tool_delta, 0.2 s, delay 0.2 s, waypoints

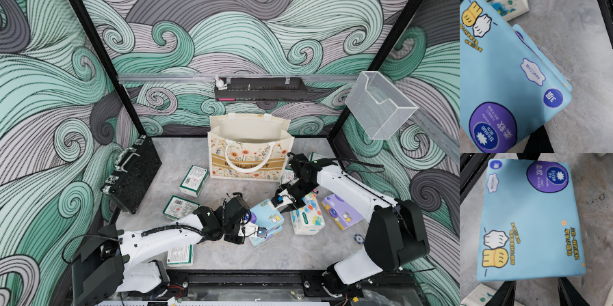R 193 685 300, -51 84 -18, -47 -9 88, 47. L 63 707 221, 53 83 16, -19 31 -93, 0. Camera 802, 0 76 65, 100 0 0

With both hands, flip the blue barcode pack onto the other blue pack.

R482484510508497508499 L511489500510509500501
